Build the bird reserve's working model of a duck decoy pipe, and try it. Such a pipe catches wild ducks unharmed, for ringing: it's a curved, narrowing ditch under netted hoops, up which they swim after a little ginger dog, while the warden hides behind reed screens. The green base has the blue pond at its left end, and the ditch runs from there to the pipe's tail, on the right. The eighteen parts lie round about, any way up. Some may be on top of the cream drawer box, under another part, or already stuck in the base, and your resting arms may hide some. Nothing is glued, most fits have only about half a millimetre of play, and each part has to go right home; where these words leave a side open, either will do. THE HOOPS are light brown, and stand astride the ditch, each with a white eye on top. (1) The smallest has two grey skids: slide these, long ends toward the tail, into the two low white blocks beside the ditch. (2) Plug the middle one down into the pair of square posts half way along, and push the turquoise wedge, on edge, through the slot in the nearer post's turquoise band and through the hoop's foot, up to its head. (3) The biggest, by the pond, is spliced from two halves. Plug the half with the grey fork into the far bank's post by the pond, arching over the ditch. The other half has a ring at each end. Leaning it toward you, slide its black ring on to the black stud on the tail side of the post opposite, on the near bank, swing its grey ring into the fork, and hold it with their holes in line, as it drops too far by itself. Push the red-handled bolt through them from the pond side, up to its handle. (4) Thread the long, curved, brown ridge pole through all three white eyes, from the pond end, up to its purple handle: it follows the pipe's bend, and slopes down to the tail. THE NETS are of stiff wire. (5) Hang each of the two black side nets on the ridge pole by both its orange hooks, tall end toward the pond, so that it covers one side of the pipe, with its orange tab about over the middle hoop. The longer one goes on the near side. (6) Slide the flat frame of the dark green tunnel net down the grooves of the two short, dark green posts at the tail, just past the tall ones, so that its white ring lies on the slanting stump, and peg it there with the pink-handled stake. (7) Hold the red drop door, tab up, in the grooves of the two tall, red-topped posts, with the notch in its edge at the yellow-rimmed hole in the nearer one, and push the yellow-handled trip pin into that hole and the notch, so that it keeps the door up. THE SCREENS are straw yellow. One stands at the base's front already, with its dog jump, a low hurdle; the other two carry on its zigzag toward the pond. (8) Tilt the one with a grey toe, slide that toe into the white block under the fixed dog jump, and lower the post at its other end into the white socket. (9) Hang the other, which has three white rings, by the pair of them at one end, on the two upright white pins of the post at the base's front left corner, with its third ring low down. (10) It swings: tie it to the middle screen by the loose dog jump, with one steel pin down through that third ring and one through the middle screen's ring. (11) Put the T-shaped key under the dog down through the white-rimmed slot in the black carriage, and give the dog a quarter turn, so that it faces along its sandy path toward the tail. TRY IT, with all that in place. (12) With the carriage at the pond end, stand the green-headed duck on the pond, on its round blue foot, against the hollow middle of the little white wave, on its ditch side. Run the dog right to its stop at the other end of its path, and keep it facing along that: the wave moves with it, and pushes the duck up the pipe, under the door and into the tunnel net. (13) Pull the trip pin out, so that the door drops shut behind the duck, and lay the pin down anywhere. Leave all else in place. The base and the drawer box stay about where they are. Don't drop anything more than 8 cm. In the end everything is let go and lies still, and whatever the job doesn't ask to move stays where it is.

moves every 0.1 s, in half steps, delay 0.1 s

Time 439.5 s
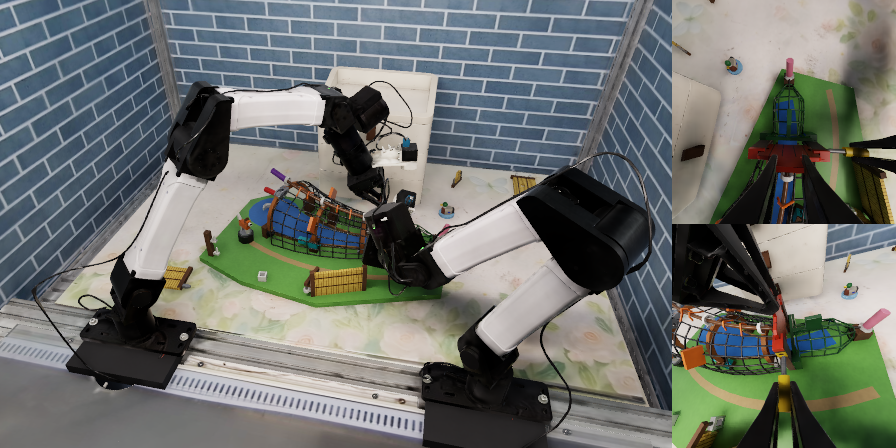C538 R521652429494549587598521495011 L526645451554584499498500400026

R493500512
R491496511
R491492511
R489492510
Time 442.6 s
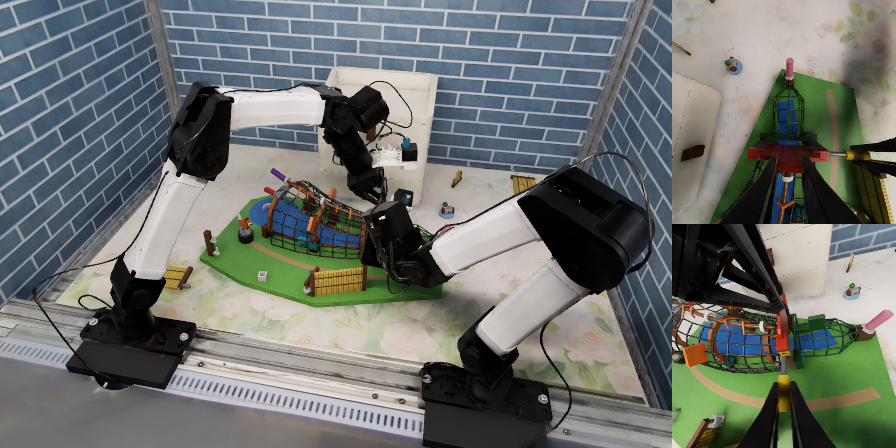C538 R520651428493550586598519497011 L526645451554584499498500400026

R503504499
R503504499
R503504499
R501504498
R501504498
R503504499
R503504499
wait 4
R501500503
R501500507500502500490
R500500509
R500498511
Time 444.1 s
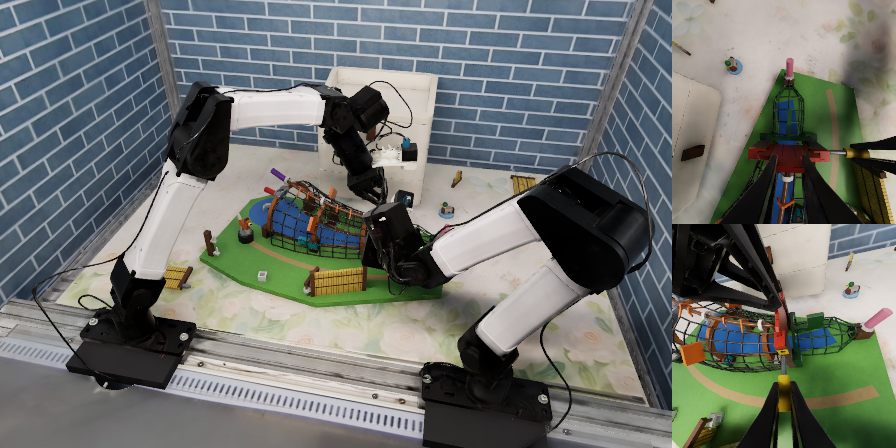C538 R520652428493551586598519497011 L526645451554584499498500400026

R501498513
R498494514502502501490
R494494513
R491492511
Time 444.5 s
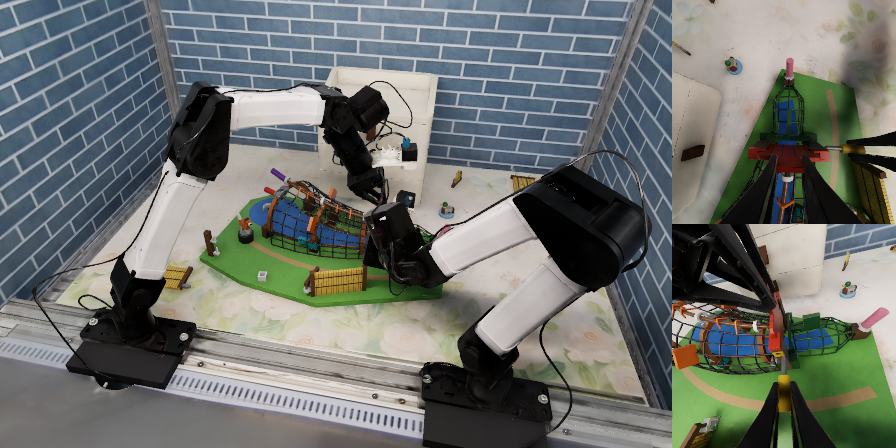C538 R521653429495551586598518495011 L526645451554584499498500400026

R492490509
R493488510
R493488510
R493488510
R493488510
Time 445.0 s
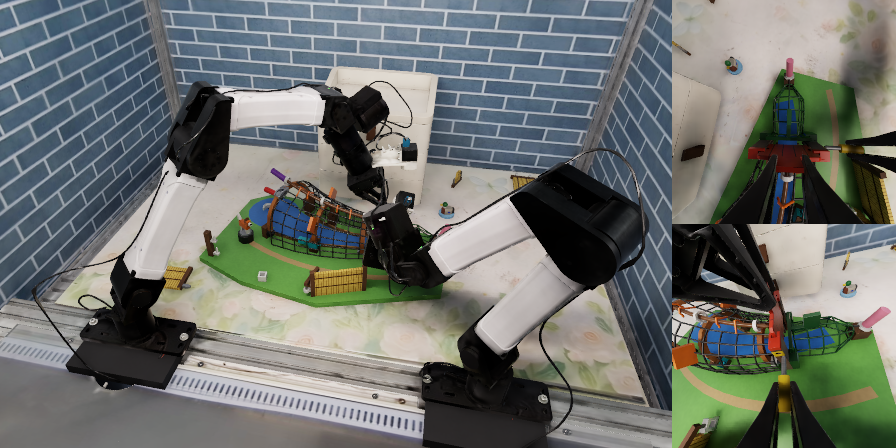C538 R521653429495551586598518495011 L526645451554584499498500400026

R494490508
R500500500500500500490
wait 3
R495498496
R492494492502496501490
R490492489
R493492491
R495494491
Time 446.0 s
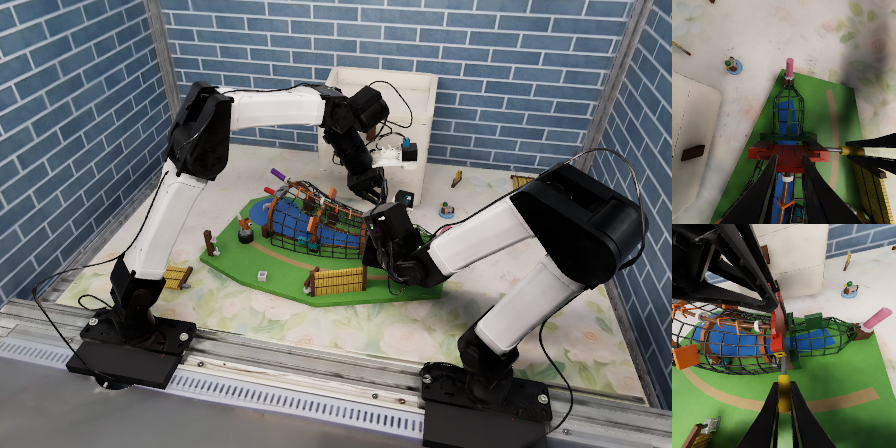C538 R520652429493550586598519496011 L526645451554584499498500400026

R501496494
R502498494
R502498494
R502498494
R502500494
R502502496
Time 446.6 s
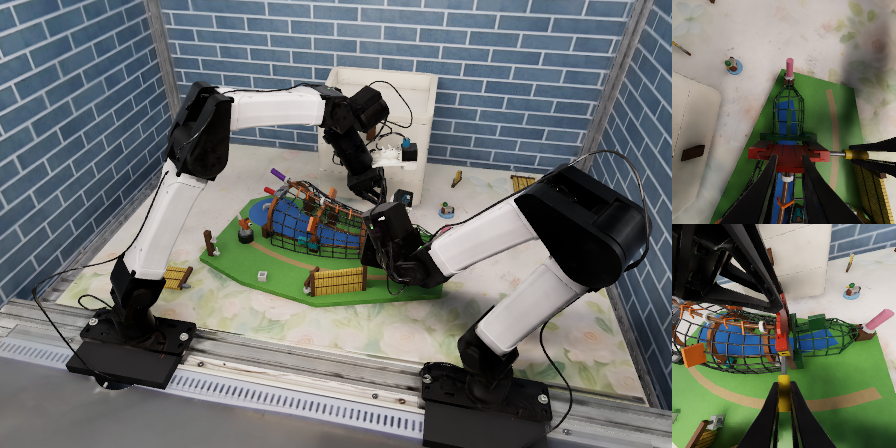C538 R520651428493550586598519497011 L526645451554584499498500400026

R503504497
R503504499
hold
hold
